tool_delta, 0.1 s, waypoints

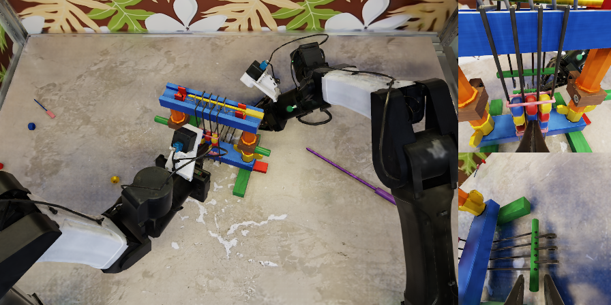R 33 698 456, -83 56 -3, 30 50 81, 20. L -55 614 338, 45 24 86, 88 0 -47, 0. Camera 720, -1 88 48, 100 1 0

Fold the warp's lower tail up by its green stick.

R499499504500501501501 L500500500500500500500
